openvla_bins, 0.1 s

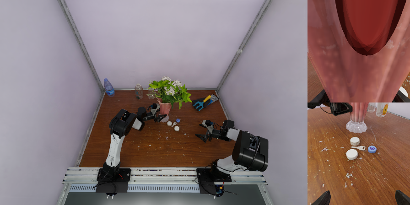R 326 198 875, -77 -9 63, 52 -65 55, 89. L 75 74 942, 94 -24 23, 34 68 -65, 69. Camera 891, 0 -63 -78

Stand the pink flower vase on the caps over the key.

128 128 128 128 128 128 253 136 132 125 128 130 131 78
